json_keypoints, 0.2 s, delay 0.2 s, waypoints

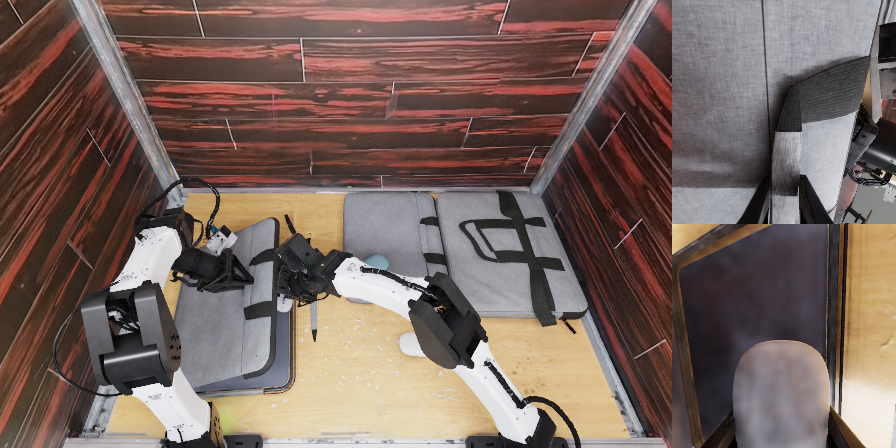R 345 188 66, 25 53 -81, 4 -85 -53, 57. L 319 265 151, 10 -64 -76, 5 -76 65, 18. Camera -124 50 905, 63 1 -78, 1 -100 -1
{"right": {"points": [314.7, 124.8, 163.8, 343.0, 220.3, 86.7, 346.3, 155.5, 45.8]}, "left": {"points": [306.7, 341.7, 242.5, 319.7, 250.2, 163.7, 317.9, 279.2, 138.9]}}

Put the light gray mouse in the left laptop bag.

{"right": {"points": [307.5, 149.2, 131.0, 333.0, 239.5, 49.3, 335.3, 183.4, 14.7]}, "left": {"points": [306.4, 341.6, 242.3, 318.8, 256.6, 157.8, 317.8, 271.8, 144.8]}}
